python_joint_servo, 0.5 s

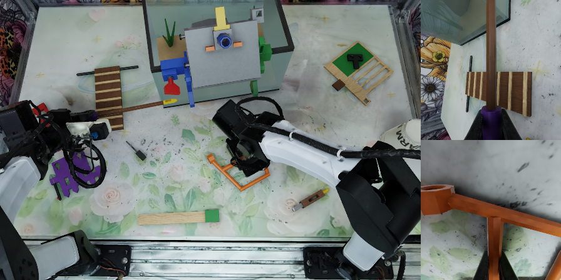R joints 44 106 66 -44 1 105, 250 -65 16, 10 7 -99, -87 -49 -12, 12. L joints 20 78 33 -3 38 96, 336 315 87, 70 -41 -59, -69 -17 -70, 20. Camera -1 3 844, 34 2 -94, 1 -100 -2
right.servo_j([0.770, 1.848, 1.144, -0.760, 0.017, 1.828])
right.gripper.move(0.012)
left.servo_j([0.345, 1.370, 0.576, -0.059, 0.671, 1.672])
left.gripper.move(0.020)

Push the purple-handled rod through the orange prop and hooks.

right.servo_j([0.770, 1.851, 1.144, -0.765, 0.018, 1.828])
right.gripper.move(0.000)
left.servo_j([0.341, 1.418, 0.551, 0.031, 0.633, 1.702])
left.gripper.move(0.000)
